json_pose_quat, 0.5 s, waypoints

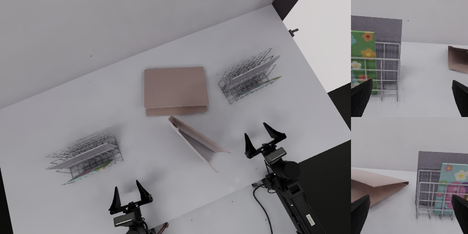R 239 -282 136, 99 11 8, 10 -99 5, 88. L 240 285 117, 99 -10 -2, -10 -99 8, 88. Camera 253 68 922, 21 -8 -97, -39 -92 0
{"right": {"position": [0.239, -0.282, 0.136], "rotation": [0.023, -0.676, -0.053, -0.734], "gripper": 0.088}, "left": {"position": [0.240, 0.285, 0.117], "rotation": [0.062, 0.714, -0.007, 0.697], "gripper": 0.088}}

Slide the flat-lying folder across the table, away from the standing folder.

{"right": {"position": [0.266, -0.268, 0.128], "rotation": [0.104, -0.740, 0.059, -0.661], "gripper": 0.079}}
